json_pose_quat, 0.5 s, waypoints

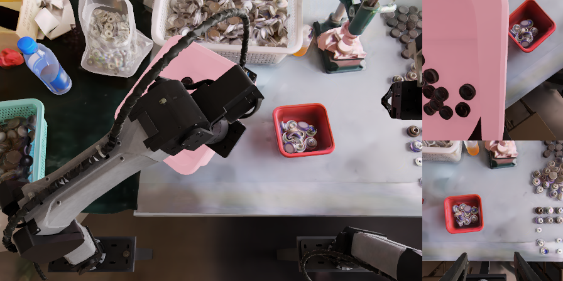R 276 -352 310, 44 0 -90, 1 -100 0, 52. L 232 -11 280, 33 -24 -91, -60 -80 0, 9. Camera -2 9 863, 34 0 -94, 0 -100 -1
{"right": {"position": [0.276, -0.352, 0.310], "rotation": [0.002, -0.974, -0.004, -0.225], "gripper": 0.052}, "left": {"position": [0.232, -0.011, 0.280], "rotation": [0.064, 0.928, -0.309, 0.199], "gripper": 0.009}}

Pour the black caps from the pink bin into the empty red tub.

{"right": {"rotation": [0.001, -0.975, -0.003, -0.224]}, "left": {"position": [0.233, -0.100, 0.320], "rotation": [0.227, 0.863, -0.388, 0.230], "gripper": 0.000}}
